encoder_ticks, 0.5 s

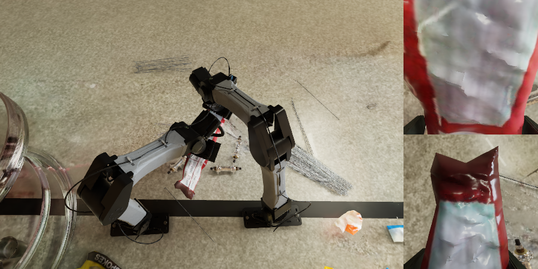R joints 29 115 95 -62 25 63, 398 -89 121, 32 -31 -89, -59 -80 6, 68. L joints -46 87 59 -43 -6 -20, 240 4 108, 30 -16 -94, -43 -90 2, 92. Camera -128 19 922, 46 -2 -89, -6 -100 -1
2383,3361,3133,1345,2338,2766,68,1520,3034,2723,1554,1977,1820,92

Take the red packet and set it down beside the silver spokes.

2361,3342,3110,1365,2327,2726,28,1471,2975,2822,1370,1961,1769,92
